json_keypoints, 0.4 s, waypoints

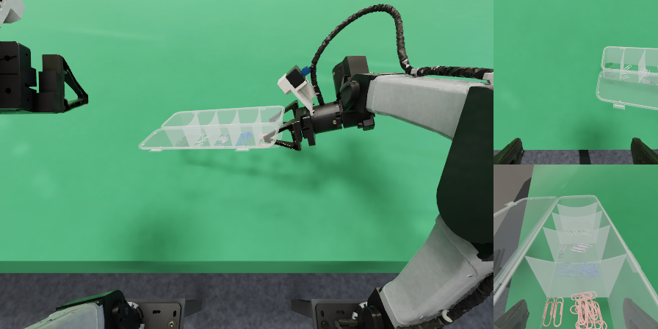R 372 -52 130, 3 92 -39, 87 -22 -44, 81. L 282 274 322, 49 -1 -87, 1 -100 2, 93. Camera 54 7 568, 46 -1 -89, 0 -100 1
{"right": {"points": [368.2, -162.2, 177.1, 327.9, -40.9, 152.2, 416.3, -63.0, 107.8]}, "left": {"points": [223.5, 274.8, 427.1, 282.2, 217.0, 323.1, 281.4, 330.2, 321.3]}}

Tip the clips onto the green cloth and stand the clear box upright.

{"right": {"points": [373.8, -133.9, 129.5, 343.4, -9.4, 132.8, 398.1, -27.1, 62.9]}, "left": {"points": [223.4, 274.8, 427.1, 282.2, 217.0, 323.2, 281.4, 330.1, 321.4]}}
